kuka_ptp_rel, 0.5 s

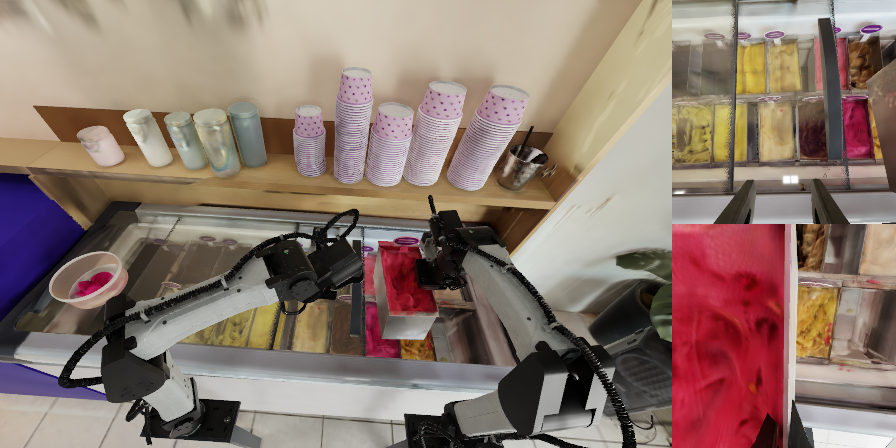R joints 9 88 81 -72 -3 6, 303 -250 213, 19 9 -98, 7 -99 -8, 5. L joints -60 98 100 -73 -29 -52, 259 30 279, 57 -1 -82, -4 -100 -2, 37. Camera -75 -18 836, 68 2 -73, 6 -100 3

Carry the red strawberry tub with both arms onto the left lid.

R: PTP_REL {A1 15.33, A2 4.55, A3 4.14, A4 -0.12, A5 4.10, A6 14.94}
R: GRIP(0.0)
L: PTP_REL {A1 -3.66, A2 8.58, A3 8.45, A4 -1.38, A5 -2.30, A6 -3.43}
L: GRIP(36.4)
